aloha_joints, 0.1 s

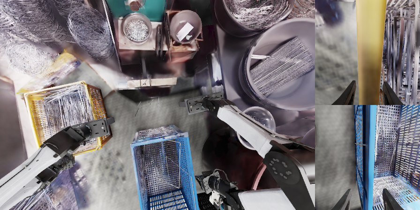R joints 171 117 69 -28 14 -9, -392 -204 -19, -18 28 -94, 6 96 27, 49. L joints 126 139 38 20 6 34, -144 539 -197, -1 18 -98, 100 3 0, 43. Camera 55 1 554, -2 -10 -99, -22 -97 10
[2.199, 2.428, 0.668, 0.341, 0.101, 0.590, 0.45, 2.978, 2.050, 1.203, -0.493, 0.251, -0.161, 0.52]

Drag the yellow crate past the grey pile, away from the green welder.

[2.208, 2.307, 0.623, 0.264, 0.100, 0.597, 0.46, 2.978, 2.050, 1.203, -0.493, 0.251, -0.161, 0.53]
